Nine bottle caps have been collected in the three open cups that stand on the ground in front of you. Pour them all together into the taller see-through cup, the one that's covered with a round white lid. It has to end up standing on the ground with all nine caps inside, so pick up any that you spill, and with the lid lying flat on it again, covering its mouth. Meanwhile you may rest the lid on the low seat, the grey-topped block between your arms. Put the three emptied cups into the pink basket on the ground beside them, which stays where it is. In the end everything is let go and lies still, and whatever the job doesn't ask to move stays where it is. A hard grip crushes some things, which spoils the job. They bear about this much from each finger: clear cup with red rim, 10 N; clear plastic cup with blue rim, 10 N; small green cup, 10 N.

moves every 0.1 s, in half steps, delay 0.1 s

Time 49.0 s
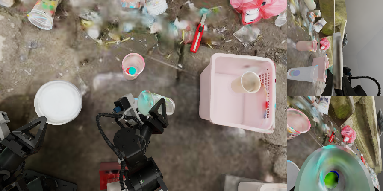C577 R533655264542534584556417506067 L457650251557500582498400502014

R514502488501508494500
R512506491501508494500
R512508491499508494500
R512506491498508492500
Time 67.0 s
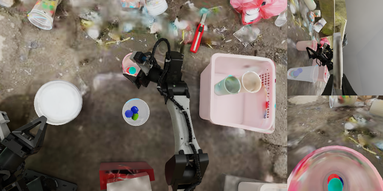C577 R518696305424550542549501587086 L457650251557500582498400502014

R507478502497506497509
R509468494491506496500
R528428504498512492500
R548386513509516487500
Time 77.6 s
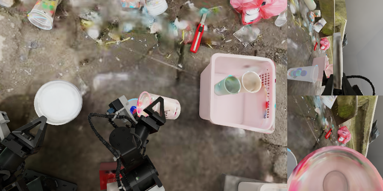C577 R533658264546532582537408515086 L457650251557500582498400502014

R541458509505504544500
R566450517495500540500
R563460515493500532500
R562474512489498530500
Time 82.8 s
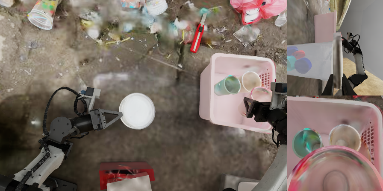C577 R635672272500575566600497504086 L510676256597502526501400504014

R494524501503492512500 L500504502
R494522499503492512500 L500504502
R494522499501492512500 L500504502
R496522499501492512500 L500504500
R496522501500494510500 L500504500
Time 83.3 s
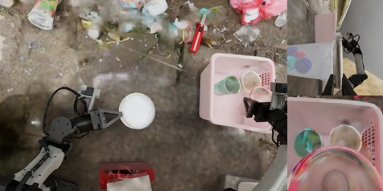C577 R635672272499575566600498505086 L510676256597502526501400504014

R496518499500494510500 L500504500
R496512499502494508500 L500504500
R496510499502494508500 L500504500
R496512499502494508500 L500504500
R496510499502494508500 L500504500
R496510499502494508500 L500504500
R496512499502494508500 L500504500
R496512499502494508500 L500504500
R496512499502494508500 L500504500
R496510499502494508500
R496512499502494508500
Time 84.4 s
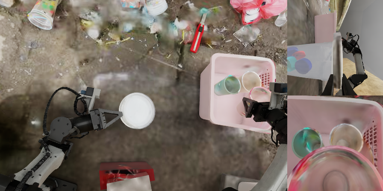C577 R635673272498575566600499505086 L510676256596502526501400504014

R496512499502494508500
R496512499499496506500
R496512499499496506500
R498514499499496506500
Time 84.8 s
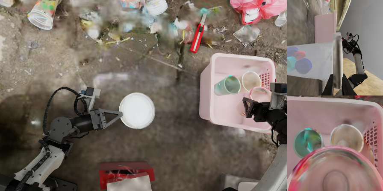C577 R634673272497574567600499506086 L510676256596502526501400504014

R498524509503496505500 L500502500498500500528
R499534521505496503500 L500502500498500500528
R494554524503494505500 L495500495498502499516
R486564528502494508500 L490496492500504498500
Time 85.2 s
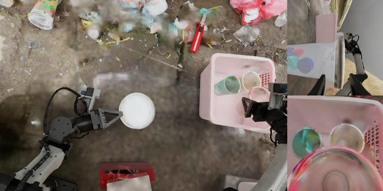C577 R635675273497574567600499506086 L510677256596503526502400505041

R485566524502494508500 L479492489
R481564523500494510500 L470484487503506497500
R479548522500494508500 L457480486501508498500
R479532522502494508500 L451474483501510498500
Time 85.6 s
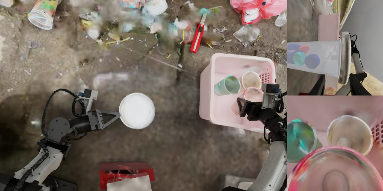C577 R635684274495575566600501506086 L507679255596505527503400508041

R480522517502496508500 L452456499505508497500
R481520513502496508500 L456446515507506496500
R482518511500496508514 L470446522510504498500
R482516511500496508508 L483440523514504497500
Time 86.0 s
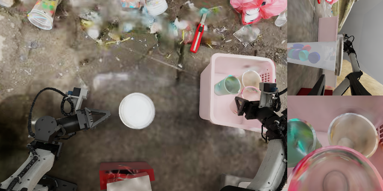C577 R635685275495574567600500507087 L499677257596504528502400509041

R480508503500496508506 L493448512514506497500
R481502496498496509500 L495458505512506497500
R479488480498496511500 L496464501510506498500
R479474466497494511500 L499464502510506498500
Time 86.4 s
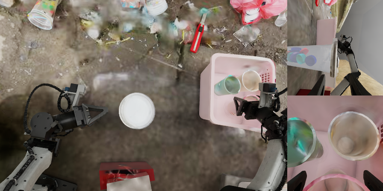C577 R634686275495574567600500507093 L498674259596504528501400508041

R478450450497494511500 L497464503512506497500
R474424436496494509500 L497462503512504497500
R477414440499496506500 L497462503512504497500
R478392442501496506500 L497462503512504497500
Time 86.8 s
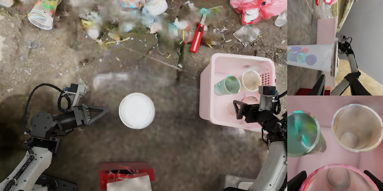C577 R634685270492576564600504508093 L498674258596504528502400509041

R477384448503496505500 L497462503512504497500
R475386448501494506500 L497462503512504497500
R475404455501496506500 L497462503512504497500
R479414458499496506500 L497462503512504497500
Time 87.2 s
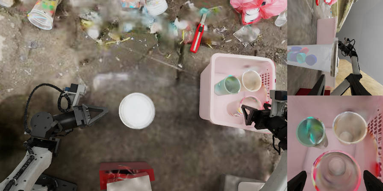C577 R634673265492576565600504507093 L498674259596504528501400509041

R483426463500496508500 L499468502512504497500
R487436470499496506500 L500480500506504499500
R488470474497496511500 L500492500
R484504477491496514500 L500496500
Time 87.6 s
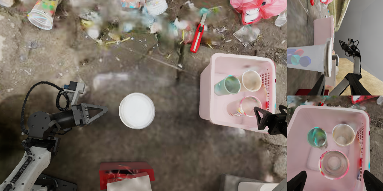C577 R635658262496573568600498507093 L498670259596502526501400504041

R483514481492496516500
R483504481493496512500
R486494485496498509500
R488492486498498509500
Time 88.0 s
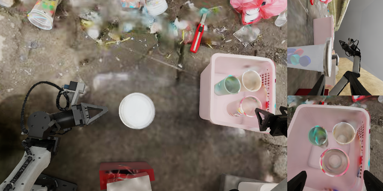C577 R636657261495574567600500507093 L498670259597502526501400504041

R490496486498498509500
R493498487498498507500
R491504488498498509500
R487508489496498509500
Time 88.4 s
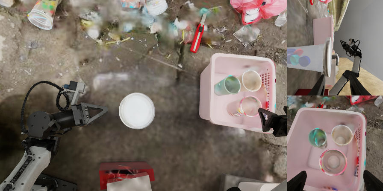C577 R636654261497573568600498507093 L498670259597501526501400504041

R487510489496498509500
R487512489496498509500
R487508489496498509500
R489494490501498506500
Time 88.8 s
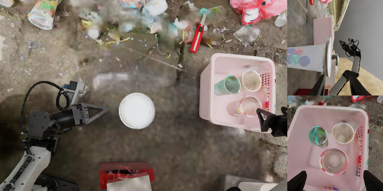C577 R636657260495575566600501507093 L498670259597501526500400504041

R490482492
R490482492
R492476492
R492474494
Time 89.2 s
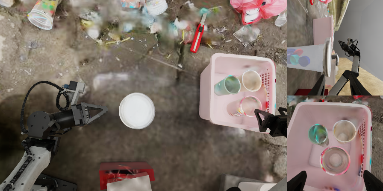C577 R636659260494575565600503507093 L498670259597501526500400504041

R492474494
R490474494
R490474494
R492474494
R492474494
R490474494
R490474494
R492474494
R492474492
R490474494
R490476492
R490476494
R490476494
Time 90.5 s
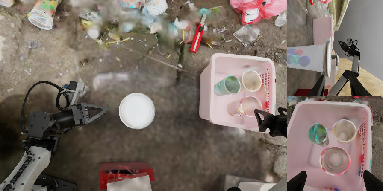C577 R636660260493576565600503507093 L498670259597501526500400504041

done
